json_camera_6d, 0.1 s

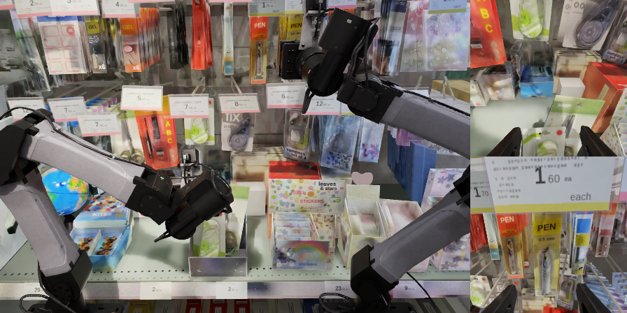R 136 -217 696, -3 -50 87, 100 -2 3, 60. L -74 77 789, 12 -24 96, 99 -7 -14, 59. Camera 609, -1 -92 -39
{"right": {"position": [0.136, -0.217, 0.696], "rotation": [-0.002, -0.866, -0.500, 1.000, -0.017, 0.026], "gripper": 0.060}, "left": {"position": [-0.074, 0.077, 0.789], "rotation": [-0.096, -0.969, -0.229, 0.989, -0.066, -0.136], "gripper": 0.059}}

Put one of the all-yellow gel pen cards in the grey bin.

{"right": {"position": [0.135, -0.217, 0.696], "rotation": [-0.001, -0.866, -0.500, 0.999, -0.017, 0.027], "gripper": 0.060}, "left": {"position": [-0.110, 0.016, 0.771], "rotation": [0.023, -0.981, -0.195, 0.991, 0.048, -0.128], "gripper": 0.060}}
